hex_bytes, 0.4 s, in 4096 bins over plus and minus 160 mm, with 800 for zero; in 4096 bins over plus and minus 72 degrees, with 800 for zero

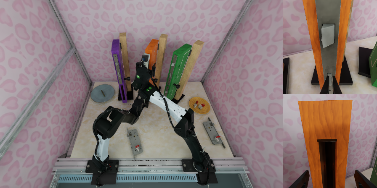R 47 449 608, 38 -9 92, 93 2 -38, 71. L 34 741 578, 36 14 92, 93 -1 -37, 5. Camera 883, 0 78 63, 100 0 0

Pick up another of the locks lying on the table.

6377A23F997975B6C40037F874353A82A82E7E6847
